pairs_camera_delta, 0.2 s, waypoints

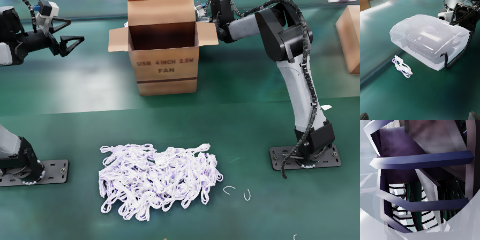R -19 -325 994, -94 -2 33, 29 46 84, 93. L -333 -281 871, 77 -40 49, 60 72 -36, 85. Camera 809, -2 -43 -90

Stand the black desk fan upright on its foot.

R: position x=+19 y=-18 z=+6 rotation rx=-0.9 ry=-0.1 rz=-2.7 grip=+1 | L: position x=+0 y=+0 z=+0 rotation rx=+0.0 ry=+0.0 rz=+0.1 grip=+1
